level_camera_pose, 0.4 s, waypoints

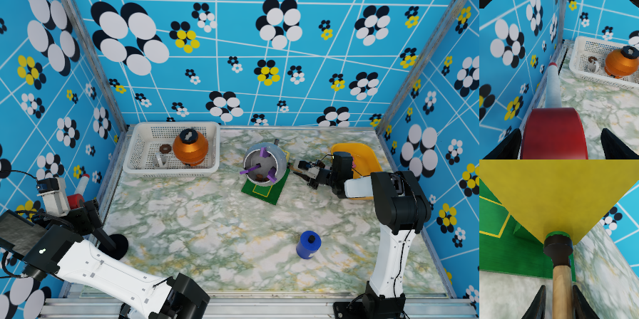R 242 835 619, -71 41 57, 36 -48 80, 28. L -389 601 320, -20 52 83, 96 -6 27, 83. Camera 876, 2 78 62, 100 -2 0
R561709405429541557536452580028 L403650330480552583596494527083

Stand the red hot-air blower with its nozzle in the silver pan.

R561709405429541557537452580028 L401649330475552582595498531084
